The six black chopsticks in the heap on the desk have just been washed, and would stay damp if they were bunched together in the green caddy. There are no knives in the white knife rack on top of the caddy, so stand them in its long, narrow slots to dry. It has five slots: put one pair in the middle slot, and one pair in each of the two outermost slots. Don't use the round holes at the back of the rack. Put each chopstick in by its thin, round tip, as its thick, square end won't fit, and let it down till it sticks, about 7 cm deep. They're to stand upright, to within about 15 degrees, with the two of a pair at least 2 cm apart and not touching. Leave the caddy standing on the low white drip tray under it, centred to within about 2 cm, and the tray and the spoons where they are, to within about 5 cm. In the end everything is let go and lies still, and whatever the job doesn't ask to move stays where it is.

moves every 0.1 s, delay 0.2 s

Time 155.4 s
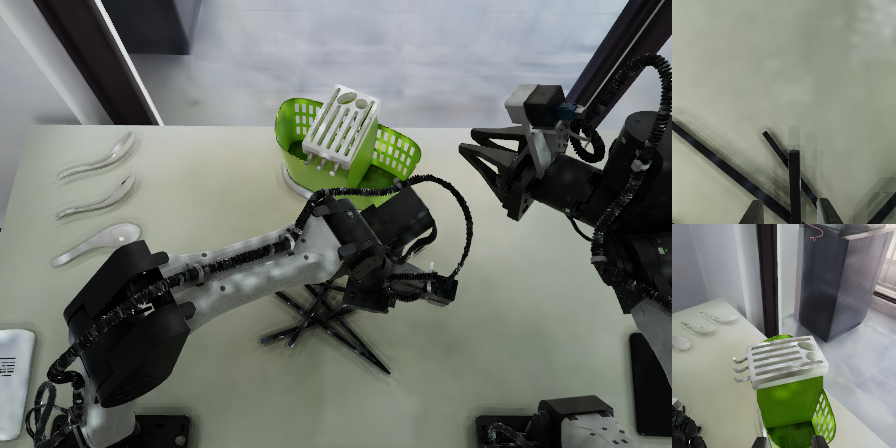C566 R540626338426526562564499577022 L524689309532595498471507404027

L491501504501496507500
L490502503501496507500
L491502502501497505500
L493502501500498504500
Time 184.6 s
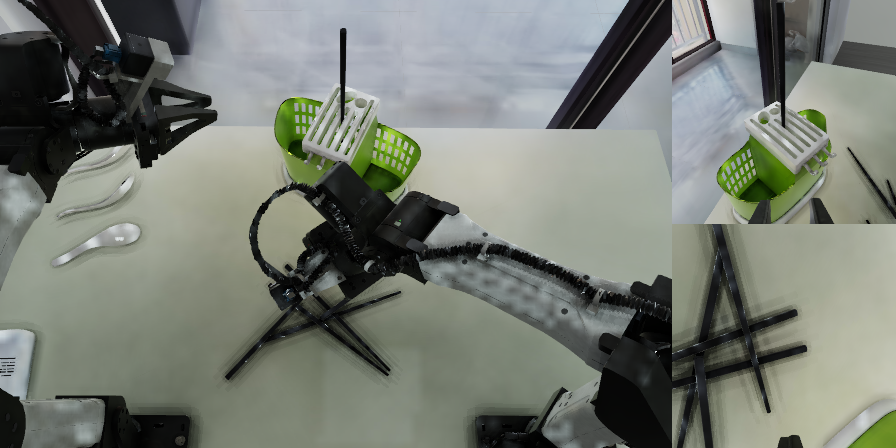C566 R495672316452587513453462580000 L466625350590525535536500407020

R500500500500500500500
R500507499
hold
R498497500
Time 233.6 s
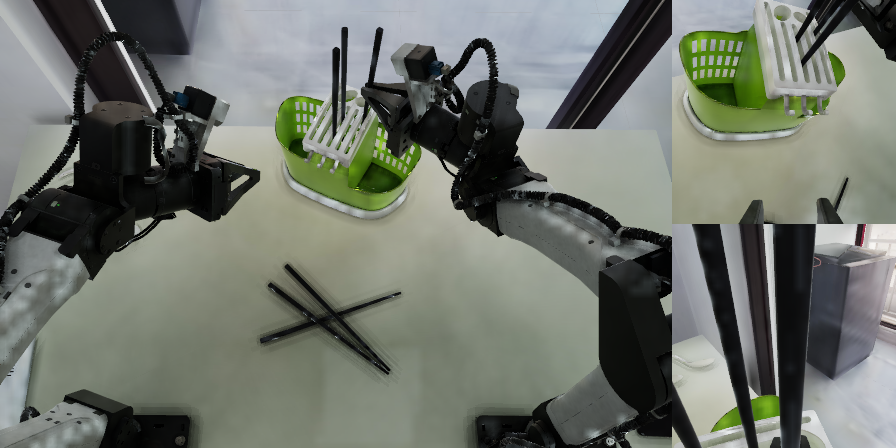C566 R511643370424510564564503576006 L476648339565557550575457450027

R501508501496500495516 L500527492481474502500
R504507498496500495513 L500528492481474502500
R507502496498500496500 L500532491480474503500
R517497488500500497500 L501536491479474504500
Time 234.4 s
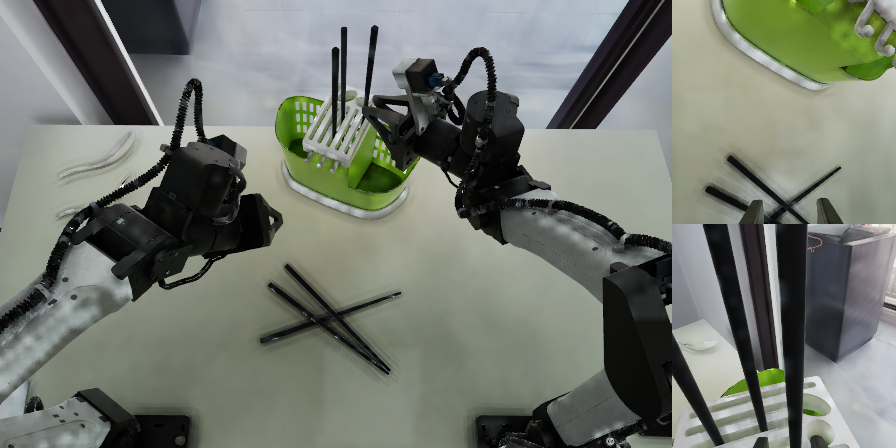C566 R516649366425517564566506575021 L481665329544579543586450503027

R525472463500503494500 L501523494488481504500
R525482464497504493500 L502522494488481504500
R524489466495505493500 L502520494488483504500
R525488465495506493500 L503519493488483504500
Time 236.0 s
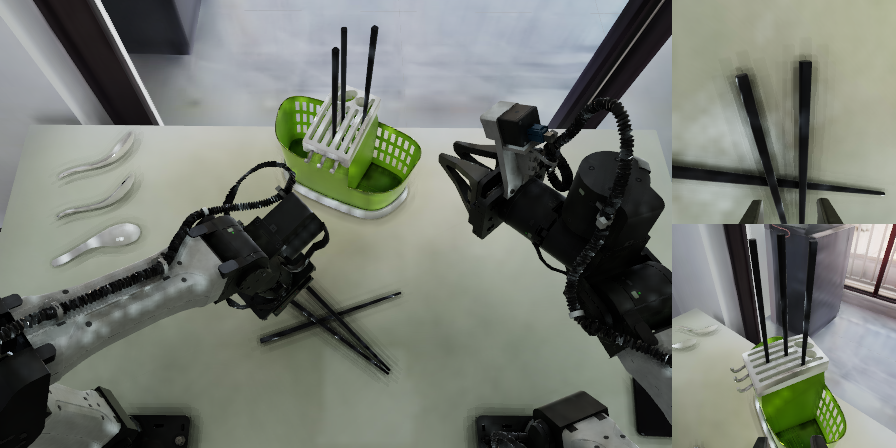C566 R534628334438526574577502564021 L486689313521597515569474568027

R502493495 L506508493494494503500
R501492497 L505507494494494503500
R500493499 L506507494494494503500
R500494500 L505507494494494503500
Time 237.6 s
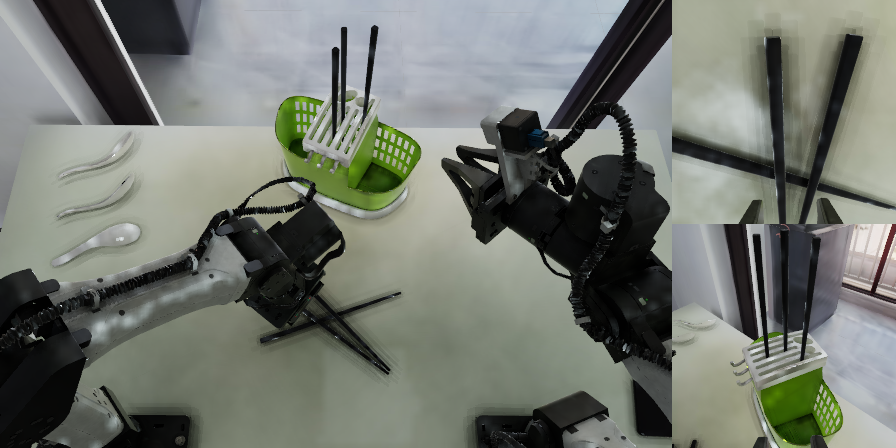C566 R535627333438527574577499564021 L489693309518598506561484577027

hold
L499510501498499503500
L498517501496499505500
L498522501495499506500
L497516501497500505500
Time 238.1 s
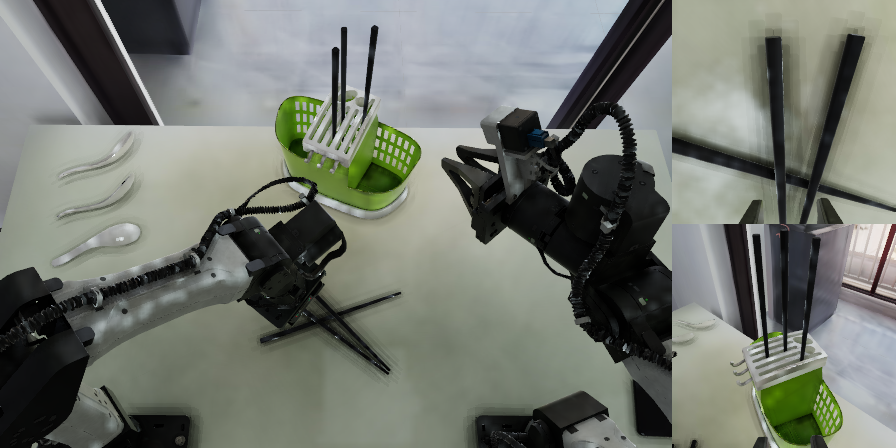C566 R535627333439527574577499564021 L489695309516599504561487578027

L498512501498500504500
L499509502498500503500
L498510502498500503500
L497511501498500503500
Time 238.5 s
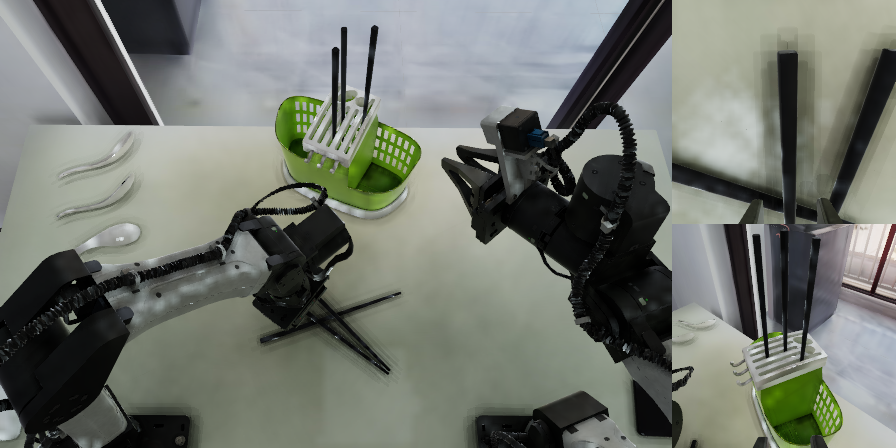C566 R535627333439527574577499564021 L489700309511599501562493578027

L497510500498500503500
L497507501
L498507501499499502500
L498507501499499502500
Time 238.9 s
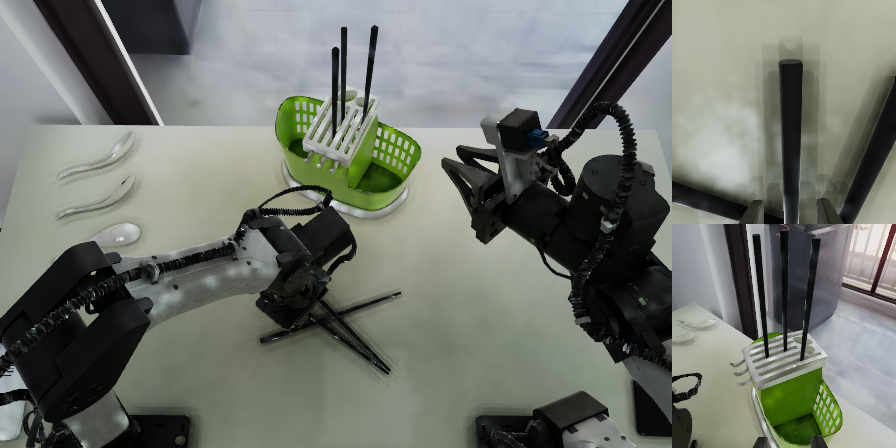C566 R535627333439527574577499564021 L489704308508600498562497578027

L498506502
L498504502
L498501502
L498502502
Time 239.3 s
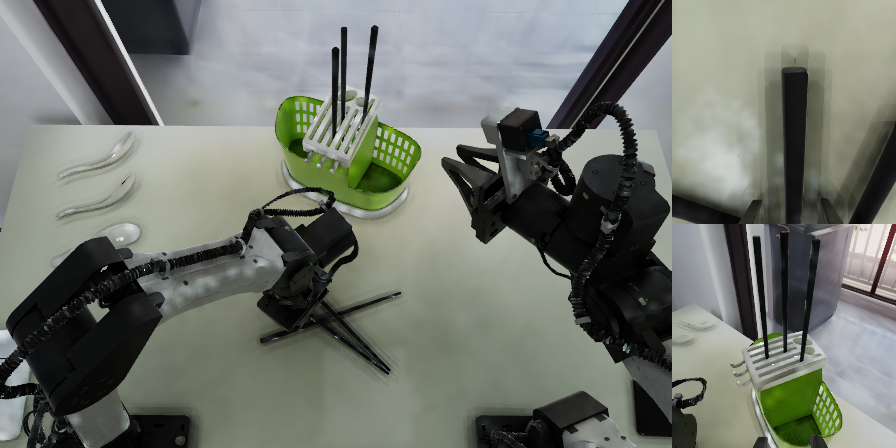C566 R535626333438526574577499564021 L488705308506600497562498578027

L498501502
L498501501
L498501501
L499501501
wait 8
L499501500500500501472
L499501500500501501472
L499501500500501500489
L499501499499500500494
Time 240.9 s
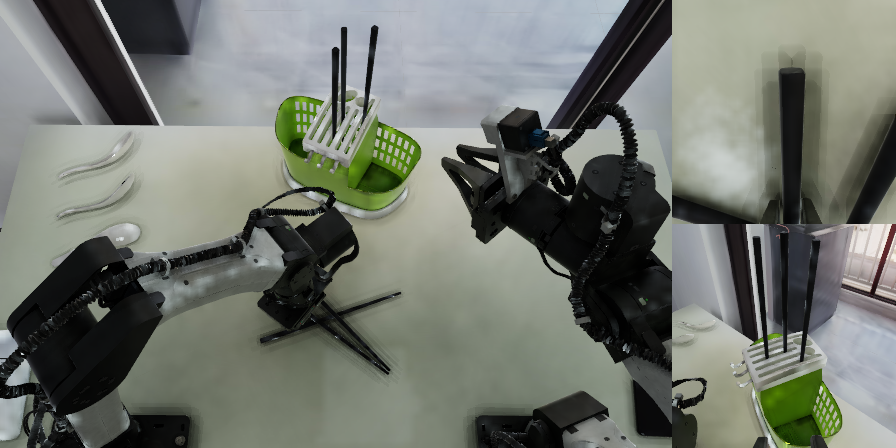C566 R535626333438526574577499564021 L488705309506600497562498579006

L499501499499500500494
L499501499499501500494
L499501498
L500501498
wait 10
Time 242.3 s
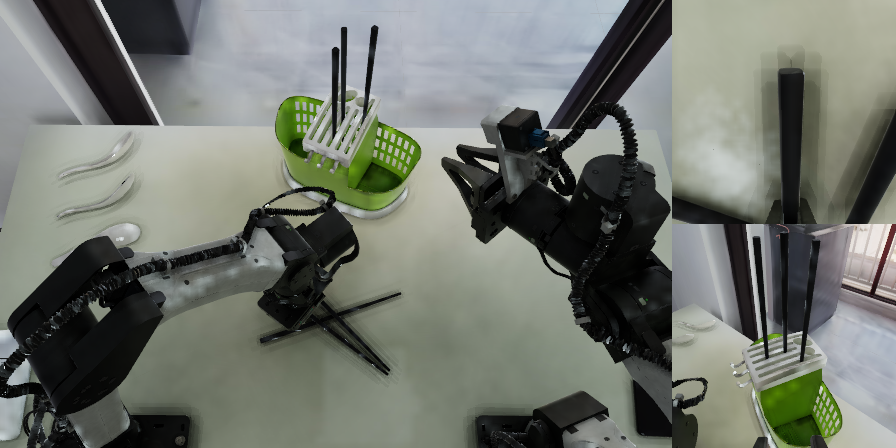C566 R535626333438526574577499564021 L488705309506600497562498578006

hold
L500495499501500499494
L500488499503499497494
L499474505509504494494
L497461510515508492494
L499451514521512491494
L503447518524515490494
L503450519525517492494
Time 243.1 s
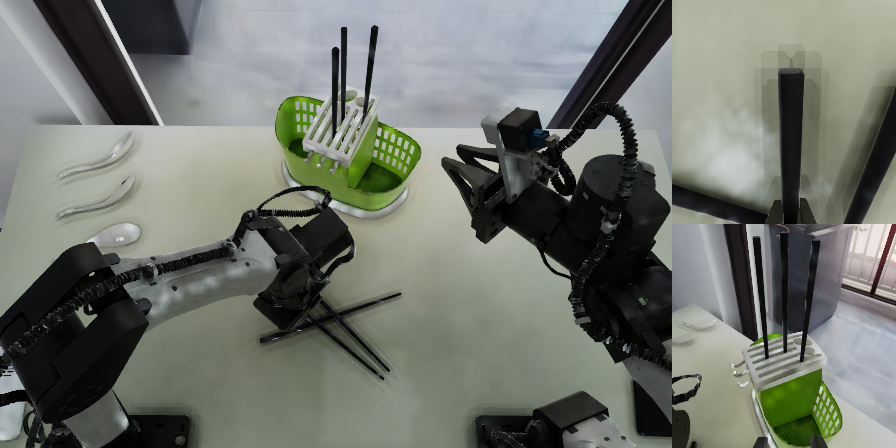C566 R535626333438526574577499564021 L488699309510599502567491574006

L502454520525518493494
L503452522526519493494
L504449523527519492494
L505446526528519491494
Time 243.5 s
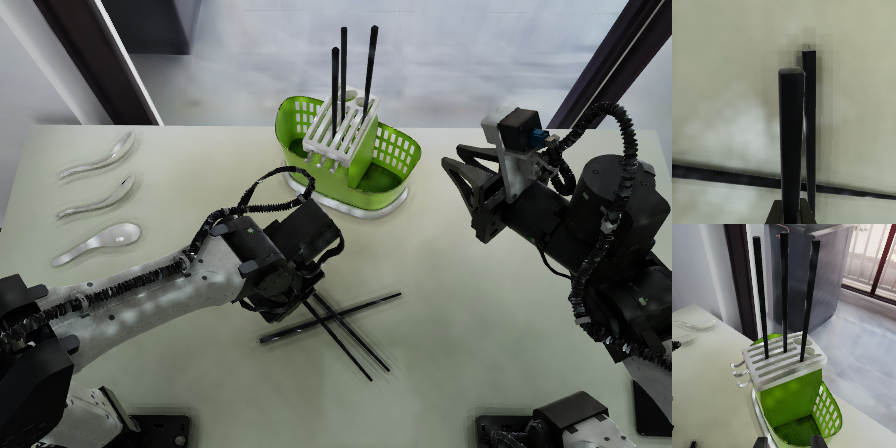C566 R535626333438526574577499564021 L488688312518597516578476558006

L505444528528519490494
L505443530528519490494
L504440532529518489494
L505437533530517488494
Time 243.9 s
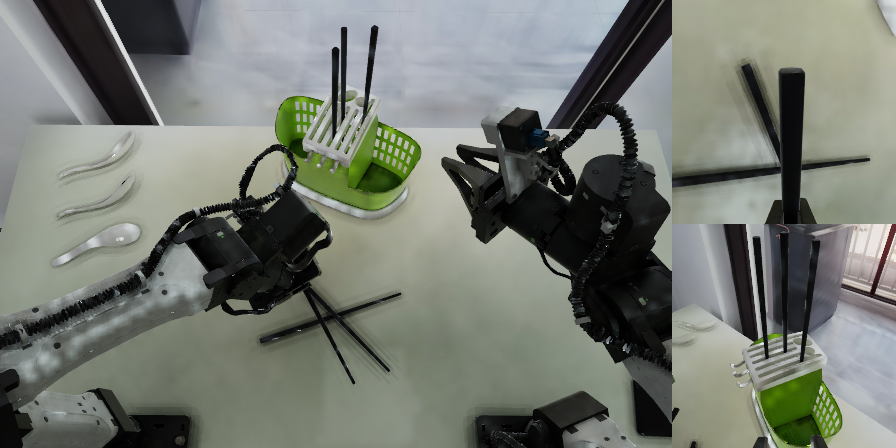C566 R535626333438526574577499564021 L489677317528592528586463535006

L508432533530518487494
L510428533530518486494
L511424533531519484494
L513431526526515485494
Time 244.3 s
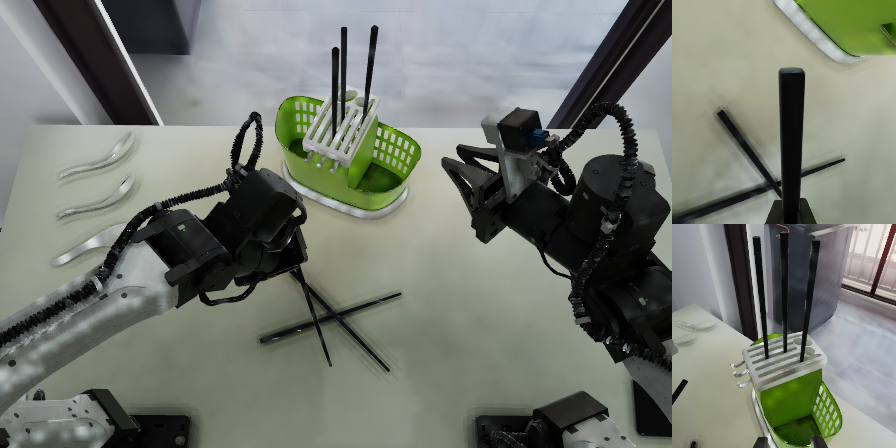C566 R535626333438526574577499564021 L487668324537585538589456513006

L513425527528515484494
L513420528530516483494
L511428525526512484494
L510421526529513483494
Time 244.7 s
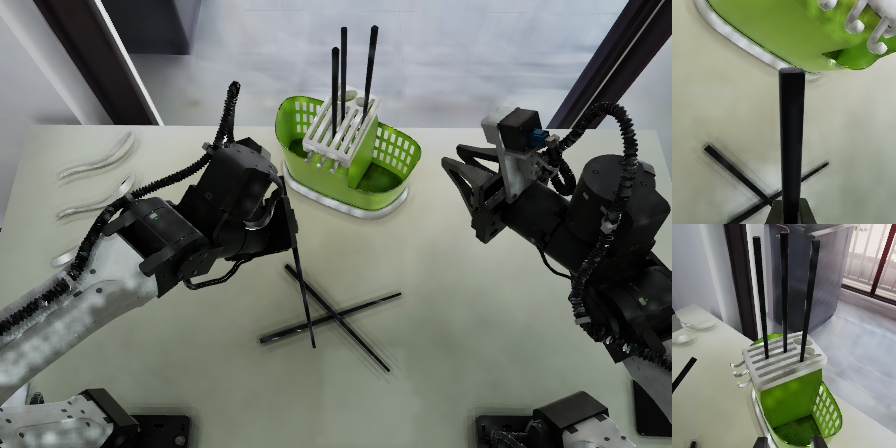C566 R535626333438526574577499564021 L488660330547577543587450495006

L511430518525510485494
L509423523528512484494
L509429517525510485494
L507420522529512484494
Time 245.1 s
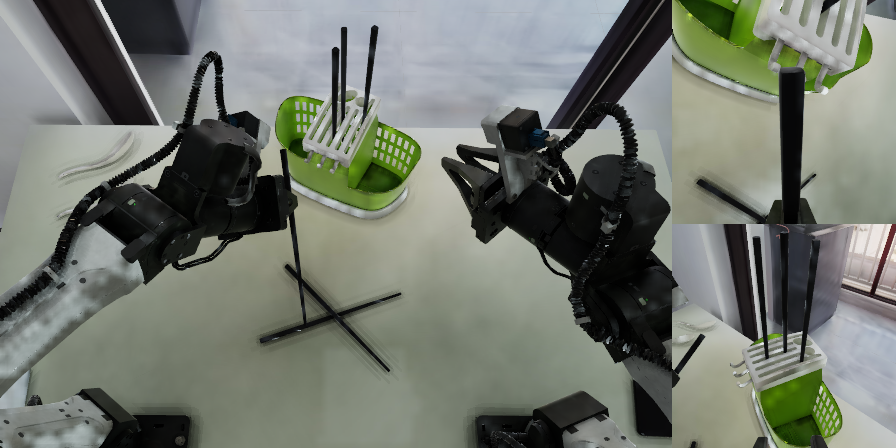C566 R535626333438526574577499564021 L489653334555570545583447481006

L508429517525509486494
L506421521529511485494
L507429516525509486494
L506424521529511486494
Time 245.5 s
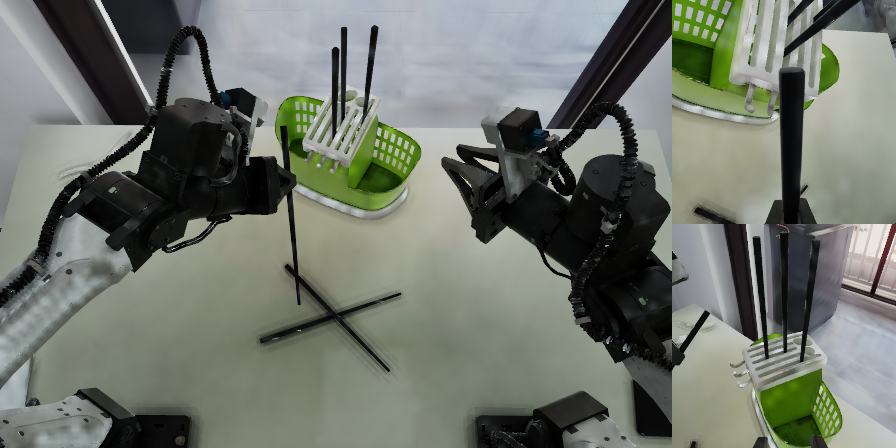C566 R535626333438526574577499564021 L489645339563562547578445469006

L506420524532514486494
L506428520529512487494
L505426521531513487494
L506424520532515487494
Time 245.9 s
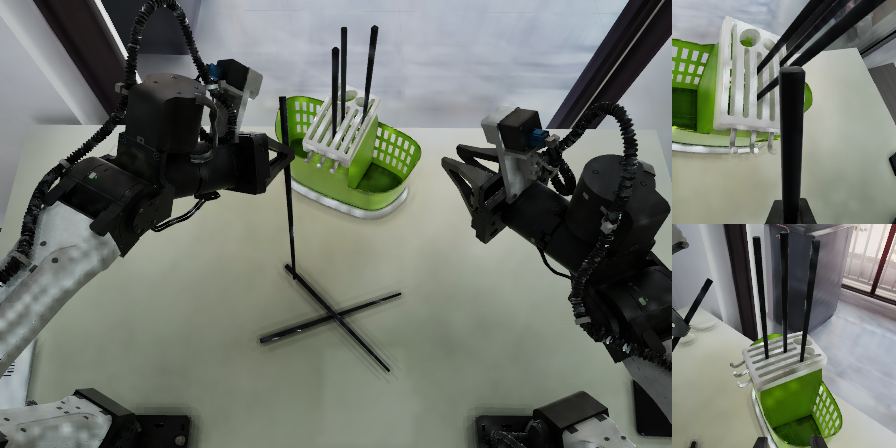C566 R535626333438526574577499564021 L488635345570551550571446455006

L505429518529512488494
L505425518532513488494
L506424516534515489494
L505419521537516488494
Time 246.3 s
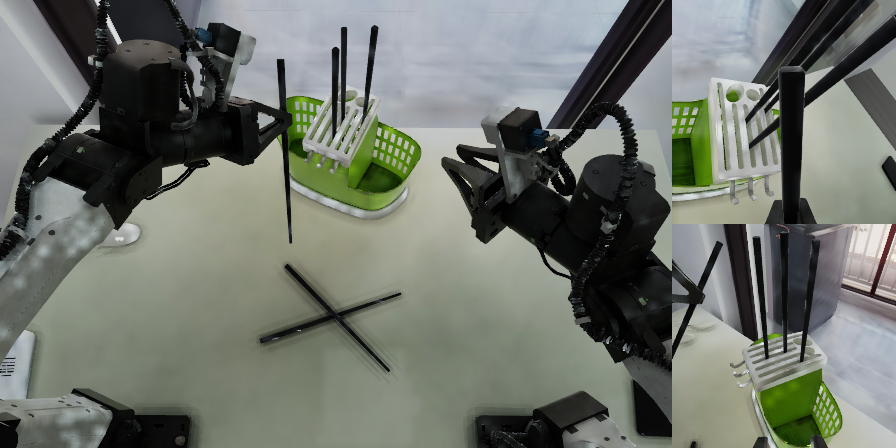C566 R535626333438526574577499564021 L489628351578540548563449441006

L504429513532513490494
L505430510533514490494
L506430508535515490494
L506426513538516489494
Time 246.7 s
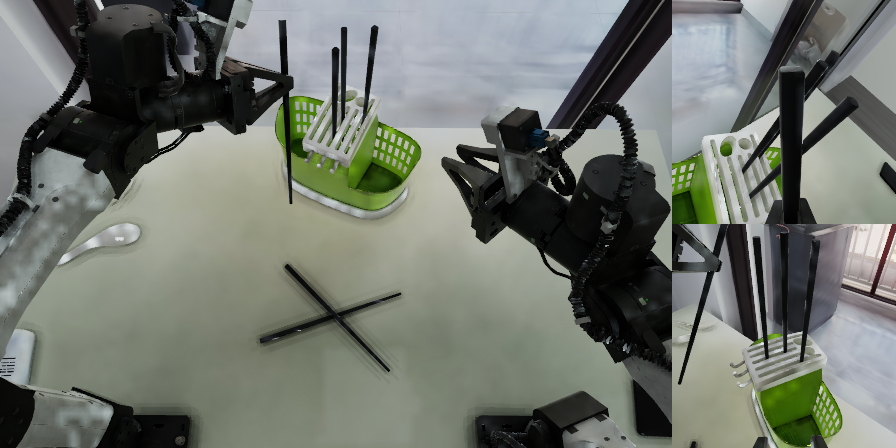C566 R535626333438526574577499564021 L490620358585528545552456427006

L506428513539517490494
L508430509540517490494
L510433504541518491494
L511437501541518491494
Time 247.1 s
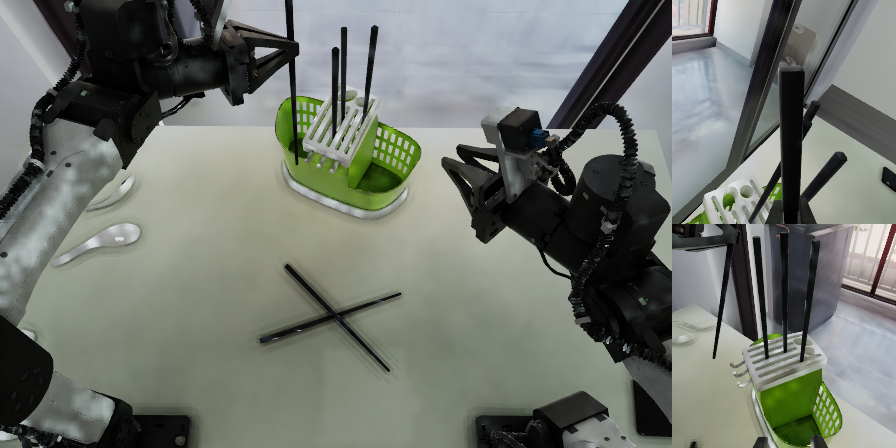C566 R535626333438526574577499564021 L492611366592513537539469413006

L513449503535515492494
L512459504528512493494
L510467504522509495494
L509469501520507495494
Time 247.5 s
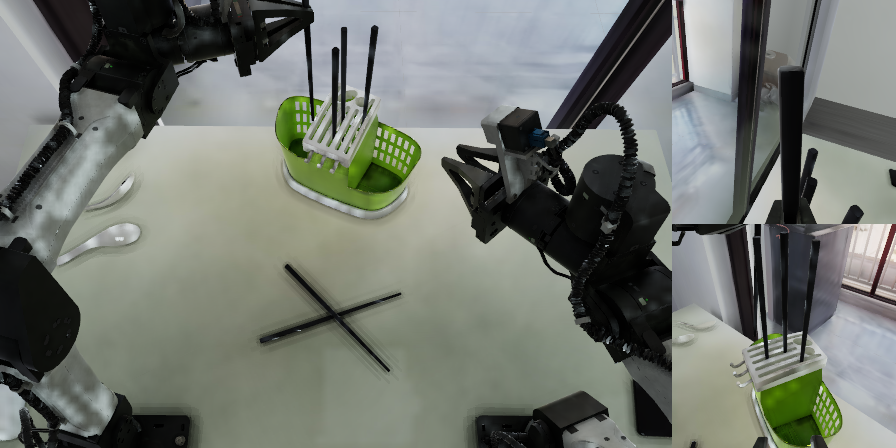C566 R535626333438526574577499564021 L497607372597501525525486404006

L505471497517505496494
L502472493515503496494
L500472492513502496494
L499472493513502496494
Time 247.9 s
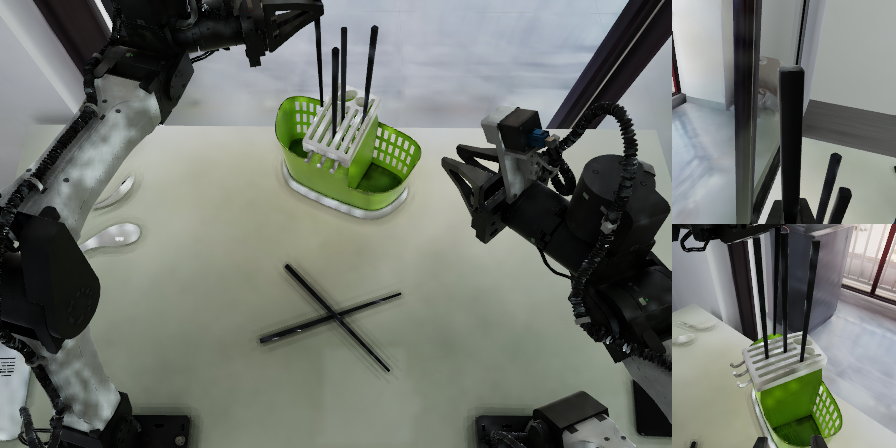C566 R535626333438526574577499564021 L499610376598500521521489403006

L500475493511502497494
L500479494510502497494
L500479495509501497494
L499477494510501497494
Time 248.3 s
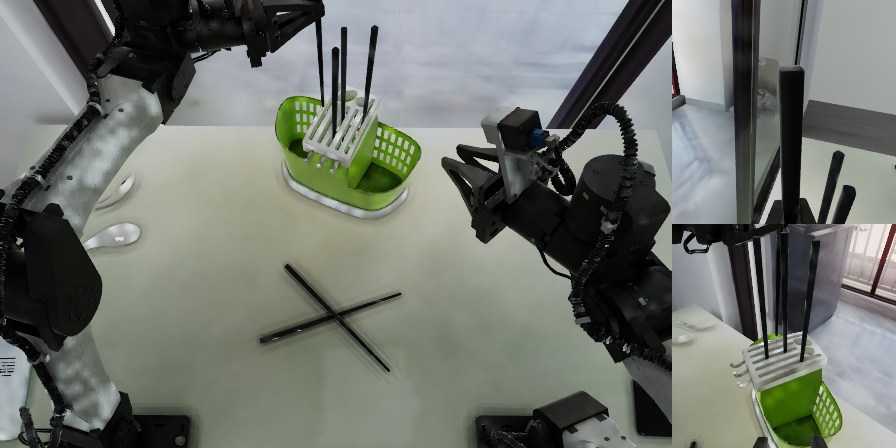C566 R535626333438526574577499564021 L499611376598499521521490403006

L499475493510501497494
L499474492510501497494
L499474492510501497494
L499474492510501497494
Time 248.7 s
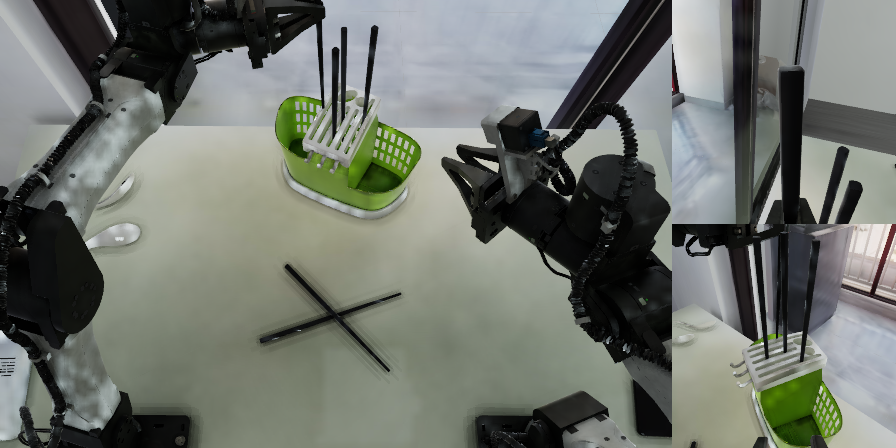C566 R535626333438526574577499564021 L499611377598500521521489403006

L499474492510501497494
L499475493510501497494
L499476493509501497494
L499479493508501498494
L499482494505500498494
L499487495503500499494
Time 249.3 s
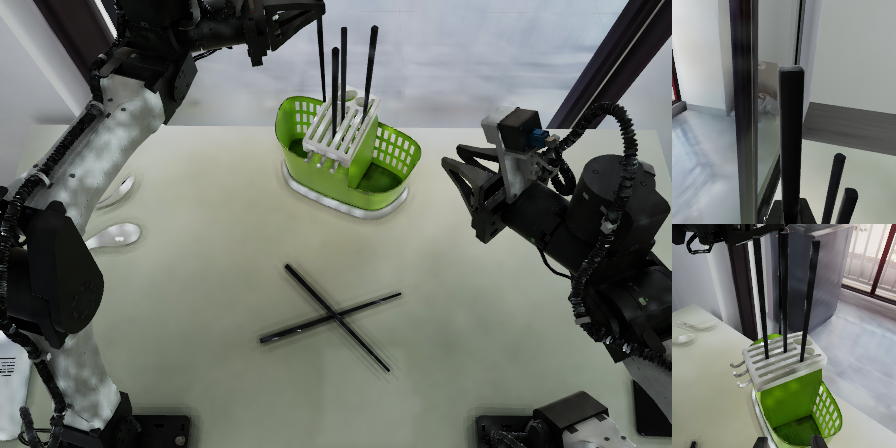C566 R535626333438526574577499564021 L499608376598497520520495402006

L499490496
L499491496
L499493496
L499497498
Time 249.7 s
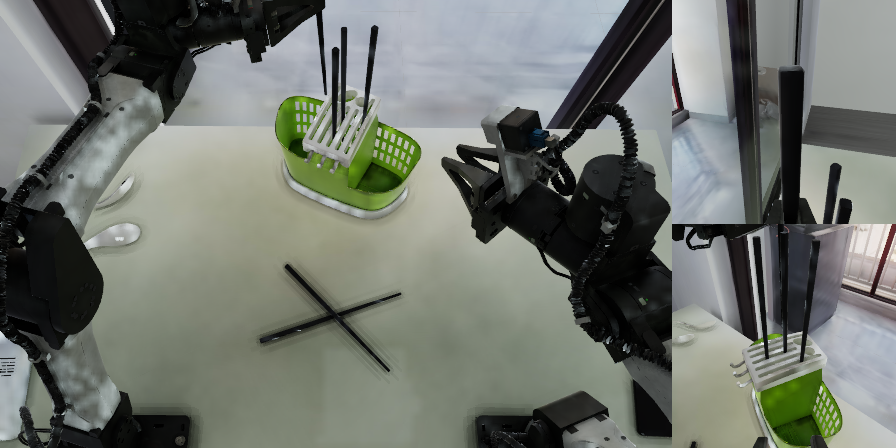C566 R535626333438526574577499564021 L499606376598495520520498402006

hold
L500505502
L500505502
L501505502
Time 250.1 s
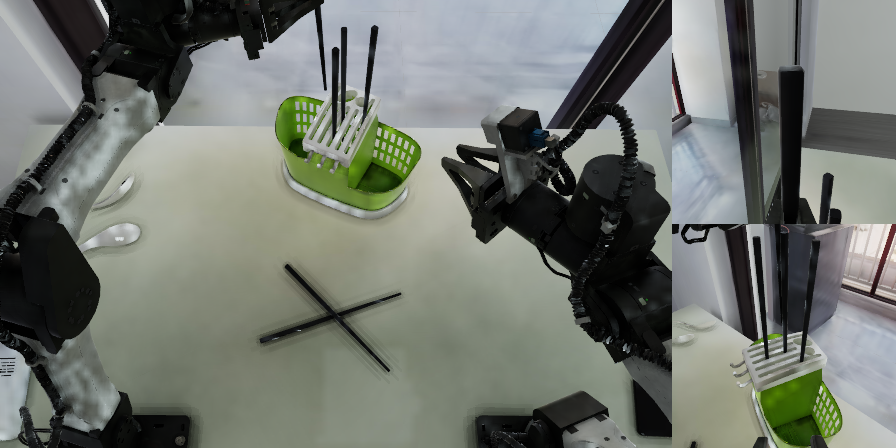C566 R535626333438526574577499564021 L499604375598494520520499402006

L501505502
L501505502
L500505502
L501505502
L500504502
L500504502
L500503502
L500503502
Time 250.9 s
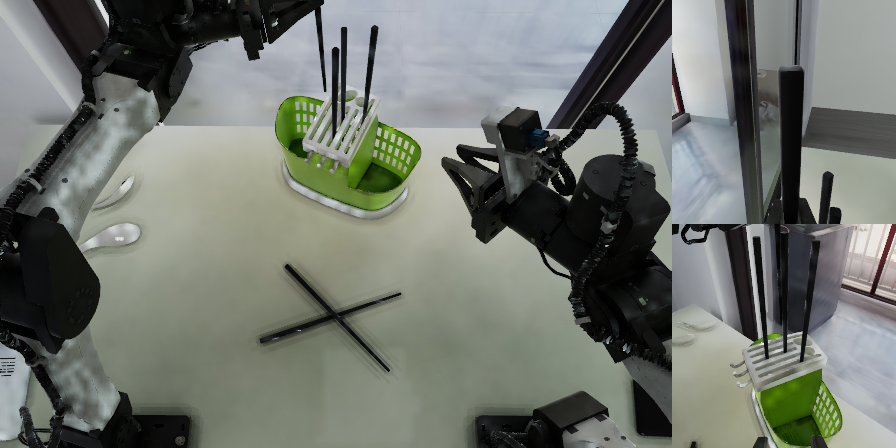C566 R535626333438526574577499564021 L499604375598495520520498402006

L500503501
L501507501
L502511500
L502514500
L503517500
L503517499
L504516498
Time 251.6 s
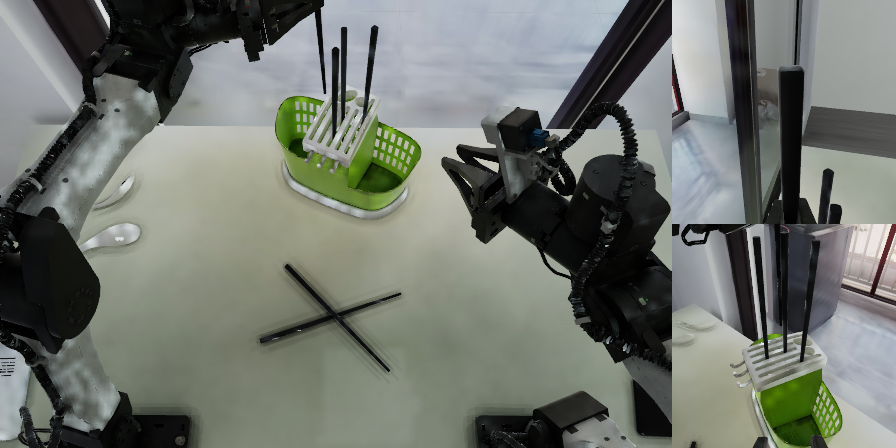C566 R535626333438526574577499564021 L499606375598496520520497402006

L504515497
L504511497
L503507498
L502504498503500499494
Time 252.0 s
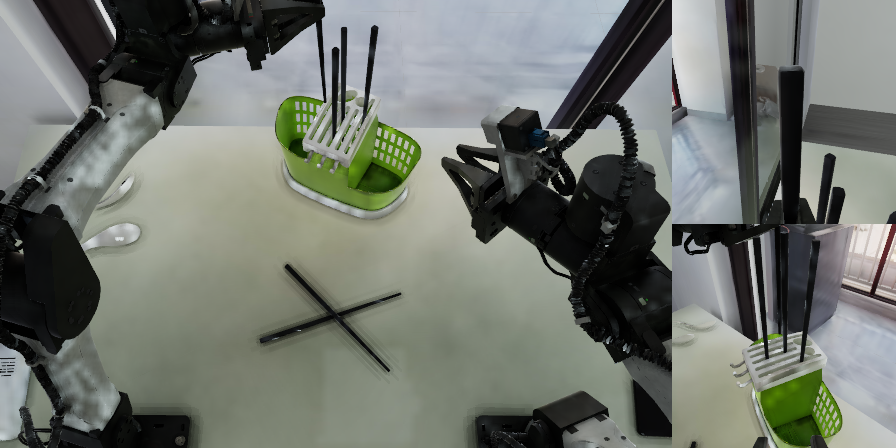C566 R535626333438526574577499564021 L499610375598496519519495402006

L502504498
L502505498
L502506499
L502504499
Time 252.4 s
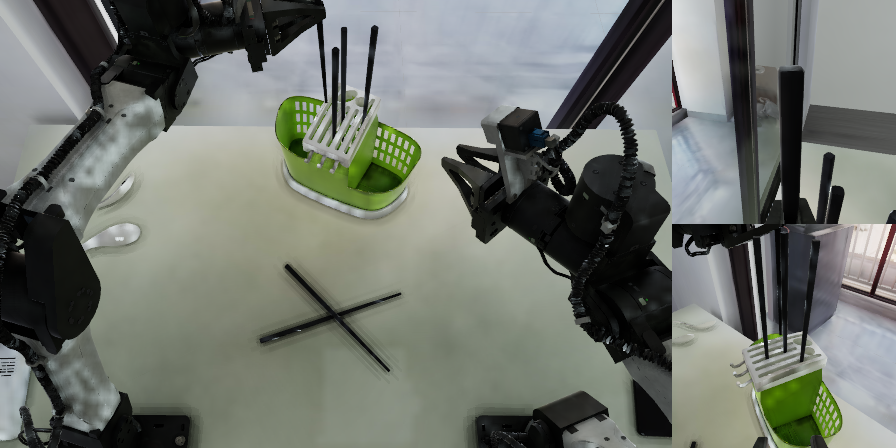C566 R535626333438526574577499564021 L500610374598496519519497402006

hold
hold
hold
hold
